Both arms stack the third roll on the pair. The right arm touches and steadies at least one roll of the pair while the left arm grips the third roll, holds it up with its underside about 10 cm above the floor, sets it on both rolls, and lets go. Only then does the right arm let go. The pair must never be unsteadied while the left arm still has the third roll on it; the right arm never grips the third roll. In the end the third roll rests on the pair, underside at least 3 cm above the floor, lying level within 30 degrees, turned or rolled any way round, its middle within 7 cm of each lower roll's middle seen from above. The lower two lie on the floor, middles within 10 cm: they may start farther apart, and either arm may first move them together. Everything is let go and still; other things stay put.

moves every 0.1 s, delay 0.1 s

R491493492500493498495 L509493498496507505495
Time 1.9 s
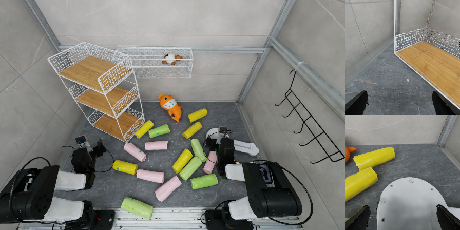C550 R564682359510540591599499490088 L389679348466529589593496536088

R481487483499485496495 L519487495492514510495
R468479471499474494491 L530478492487523517491
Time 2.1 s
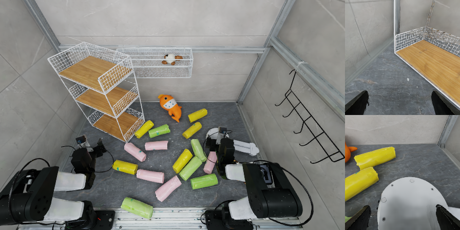C550 R563681358508540591600498493085 L389678348467530590594498535085

R459475465498467492491 L537479489482530523493
R454483460495461490491 L541489488475534526500
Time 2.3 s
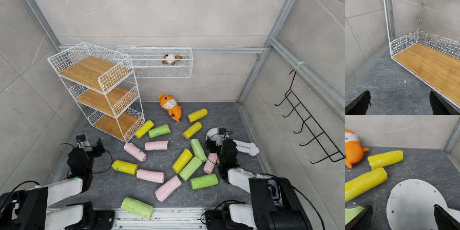C550 R559675354498537593600495504079 L393671347474528592596507526080

R453493457492459489493 L542499486471536528500
R453503456489457488500 L541508483468537529500
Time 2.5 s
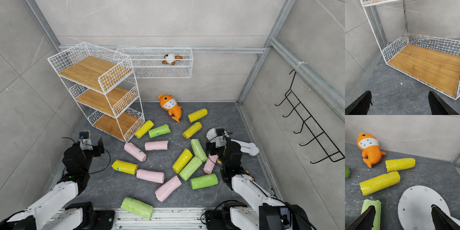C550 R553668349483535592597490522073 L398665346484531594597521510078

R453505457489457488500 L540512480468538529500
R454500459491456489500 L538512478470539529500
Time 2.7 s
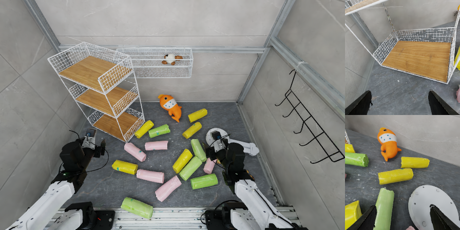C550 R547668342468540586590485541070 L404664345494541591593534490078

R455497459493456490500 L537510477472539529500
R457499457494455490500 L535510478473539529500
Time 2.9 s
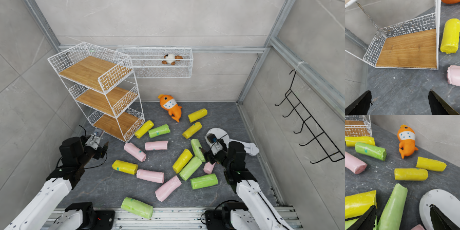C550 R541668337454545576579482559070 L409664343504553585584544469078

R458500456495455490500 L533512479474539529500
R458503455495455491500 L530514479474539529500
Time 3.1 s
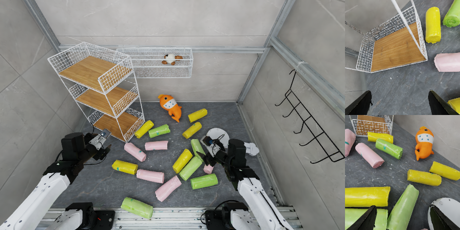C550 R536667333443550565565479573070 L414664342511564576569550448078

R458506454495455491500 L529515479475539528500
R460508453495455492500 L528516482476538528500
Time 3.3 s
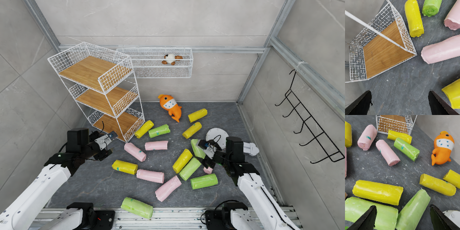C550 R530668328433555551547477586070 L419665341515574566550551431078

R462508454496456492500 L525517484477537528500
R463509453496456492500 L524519486478536529500
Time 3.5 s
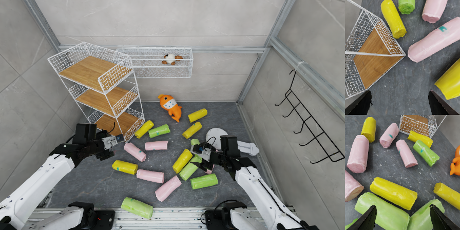C550 R524670322427559534526478594070 L425667340517583553529548417078

R464510453496457492500 L522519489478536529500
R466512453496458493500 L523522492479536529500
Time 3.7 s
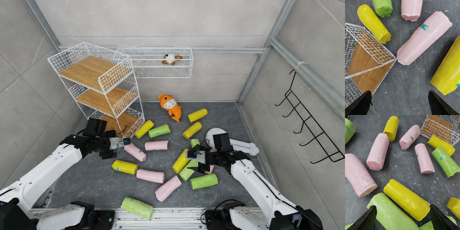C550 R518672317425564517503478598070 L430670339514590541506541409078

R467514453495459493500 L522523495479536530500
R469515455495461493500 L522524497480534529500
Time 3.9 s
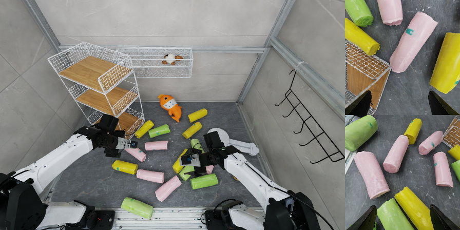C550 R512674311426568500481480596070 L436674340508595530483531406078

R471515457496463493500 L521523500480532527500
R479512465496471494500 L515518499483526523500
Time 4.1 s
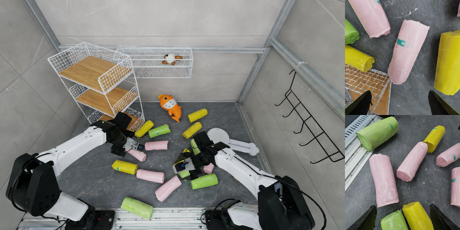C550 R506677305430570484460482590070 L442678342500598521463520409078

R485510471497477494500 L509514498486521519500
R494504482497487496500 L499506492490513514500
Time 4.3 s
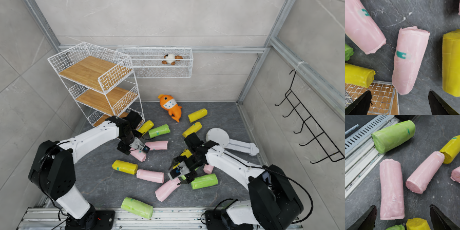C550 R502680300436572473446483583070 L446682344493599515450509414078

R499500488497493497500 L494500490493507509500
R503498492497497497500 L491497490494503506500
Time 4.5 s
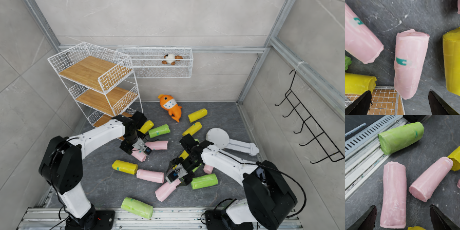C550 R500681298439572469440483579070 L448684345489599512444504417078

R503498493496498497500 L492497491495502505500
R503497493496499498500 L494497492495502504500
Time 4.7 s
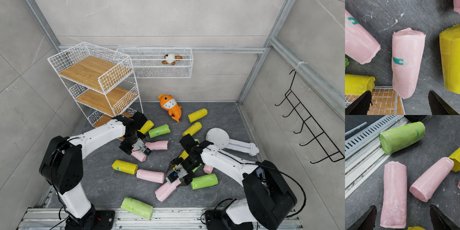C550 R501681298439573469440483578070 L447684344488599512443503418078

R502497493496499498500 L494498492495501504500
R502498493496499498500 L495499493496501503500
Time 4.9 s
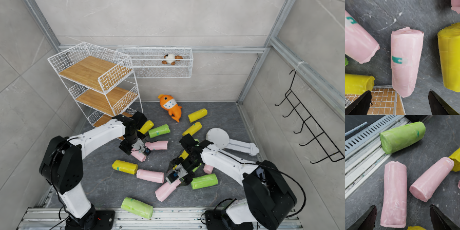C550 R501681298439573468439484578070 L447683344487599511443502418078

R502499494497499498500 L496501494497500502500
R501500496 L497501495
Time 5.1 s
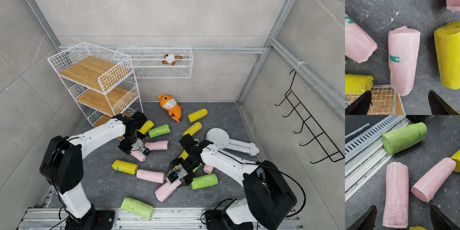C550 R501680297440573467439485578070 L446683343486598510442500418078

R501500498 L499501497
hold
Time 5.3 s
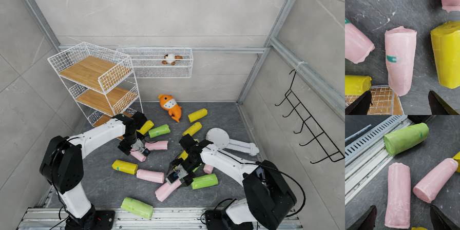C550 R501680297441573466438487578070 L446683342485598508442498418078

hold
hold
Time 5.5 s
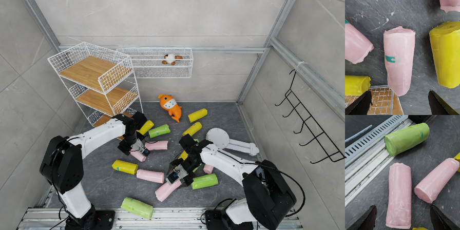C550 R501680296441573465438488578070 L446683342485598508442498418078

hold
R499517501500501501500 L500518501
R499533501 L499534502
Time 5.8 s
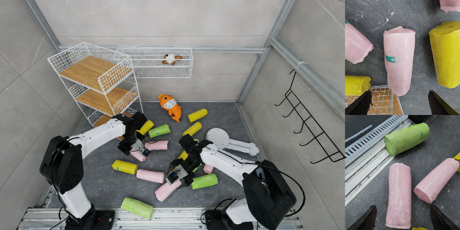C550 R501681296441573465438488578070 L446683342485598508442498418078

R499543500 L498543502
R499543500 L500543504
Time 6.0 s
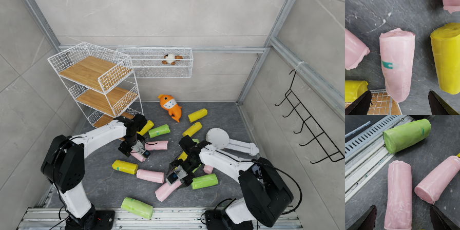C550 R501686296442573465438489578070 L445688341484598506442496418078

R497530503502501503500 L503530508503500498500
R496521504503501503500 L504521509504500498500
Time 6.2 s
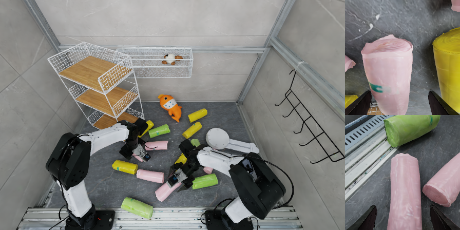C550 R502692296443573463438491578070 L445695340483598505442494418078

R497513503502501503500 L503512508504501498500
R499509501 L502508505503501499500
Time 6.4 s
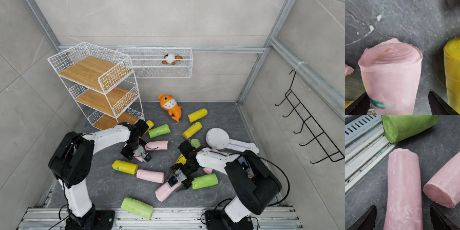C550 R501695296442573465438489578070 L445698341484598506442495418078

R500506499500501501495 L501505503
R501505497499501501495 L500504502
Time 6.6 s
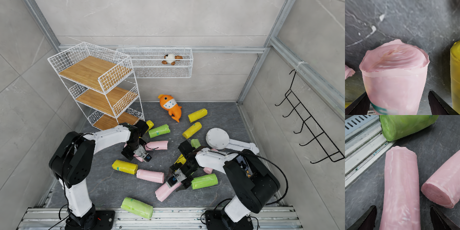C550 R501696297441573465438487578069 L446699342484598507442497419078

R502504497499501501491 L499504501
R502505496498501500491 L499504500
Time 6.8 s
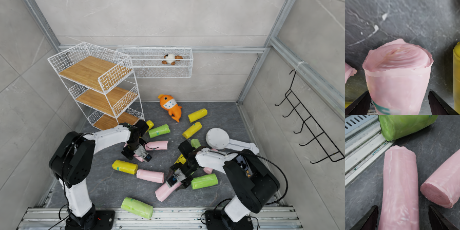C550 R500696297441573466438487578064 L446699343484598508442497419078

R502505496498501500491 L499503500
R502503496498501500491 L499502500
